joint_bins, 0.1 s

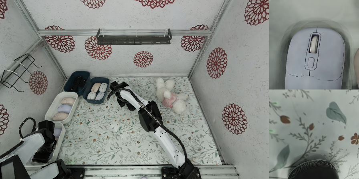R joints 38 154 142 -75 21 13, 460 -20 33, 33 -23 -92, 36 -87 34, 77. L joints 25 68 25 -45 -32 -64, 97 447 34, -19 49 -85, 98 4 -20, 65. Camera -59 -62 796, 64 0 -77, -1 -100 0

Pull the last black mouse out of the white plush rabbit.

128 121 123 128 128 128 218 124 123 134 114 128 123 179
